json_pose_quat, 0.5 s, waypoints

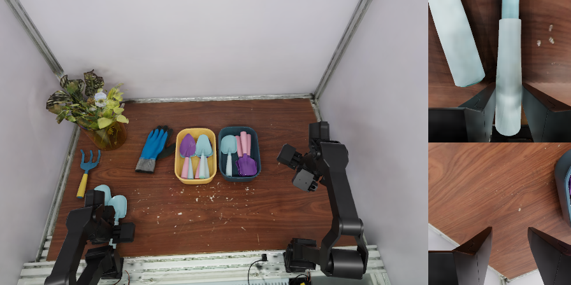R 274 -338 178, 30 -3 -95, 49 86 13, 35. L 94 323 20, -1 0 -100, 2 -100 0, 20. Camera -111 -21 967, 53 -3 -84, -3 -100 1
{"right": {"position": [0.274, -0.338, 0.178], "rotation": [0.150, 0.263, 0.953, 0.027], "gripper": 0.035}, "left": {"position": [0.094, 0.323, 0.020], "rotation": [0.001, 1.000, 0.010, -0.006], "gripper": 0.020}}

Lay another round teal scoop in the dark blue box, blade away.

{"right": {"position": [0.273, -0.339, 0.178], "rotation": [0.151, 0.262, 0.953, 0.027], "gripper": 0.036}, "left": {"position": [0.128, 0.261, 0.076], "rotation": [0.003, 1.000, 0.007, -0.009], "gripper": 0.000}}
